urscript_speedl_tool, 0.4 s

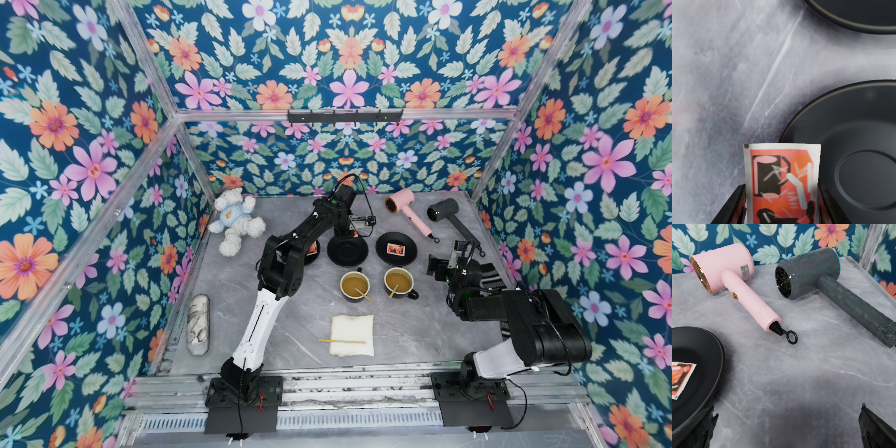R 379 796 503, 8 41 91, 99 3 -10, 96. L 50 807 633, 27 90 35, 6 35 -94, 44. Camera 876, 0 77 64, 100 0 0

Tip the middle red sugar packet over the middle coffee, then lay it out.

speedl(in_tool([0.000, 0.000, 0.000, 0.00, 0.00, 0.00]), a=5) # right
rq_move(0) # right
speedl(in_tool([-0.010, 0.017, 0.023, -0.03, -0.03, -0.01]), a=5) # left
rq_move(150) # left
